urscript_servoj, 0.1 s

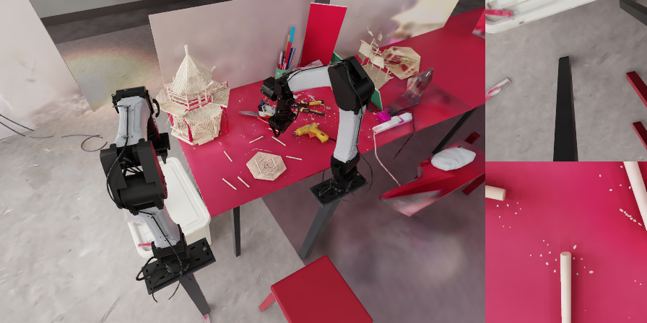R joints 14 102 67 -55 0 -5, 303 -235 52, 1 1 -100, 31 -95 0, 34. L joints -12 91 85 -84 0 1, 270 253 176, -1 0 -100, -23 -97 0, 32. Camera -323 254 836, 56 -28 -78, -46 -89 0
servoj([0.2383, 1.7722, 1.1770, -0.9678, -0.0011, -0.0794]) # right
rq_move(164) # right
servoj([-0.2077, 1.5936, 1.4820, -1.4667, 0.0053, 0.0213]) # left
rq_move(168) # left

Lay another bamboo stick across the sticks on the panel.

servoj([0.2385, 1.7716, 1.1741, -0.9711, -0.0005, -0.0788]) # right
rq_move(166) # right
servoj([-0.2100, 1.5878, 1.4761, -1.4658, 0.0047, 0.0184]) # left
rq_move(165) # left
